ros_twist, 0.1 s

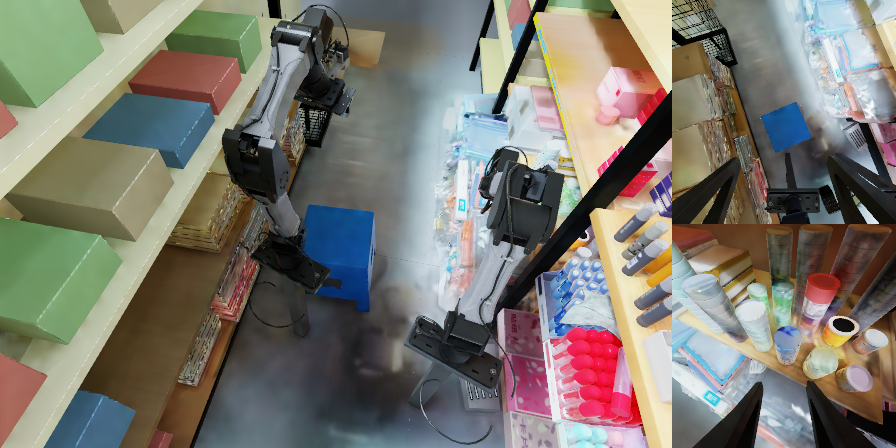R 464 -260 551, 58 -60 -55, -71 -70 2, 48. L 277 273 784, 50 -1 -87, 0 -100 2, 92. Camera -384 -143 1321, 53 31 -79, 52 -85 0

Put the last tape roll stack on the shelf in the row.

right_twist: {linear: {x: 0.002, y: -0.001, z: -0.004}, angular: {x: -0.04, y: 0.00, z: 0.02}}
right_gripper: {position: 0.047}
left_twist: {linear: {x: 0.000, y: 0.000, z: 0.000}, angular: {x: 0.00, y: 0.00, z: 0.00}}
left_gripper: {position: 0.092}
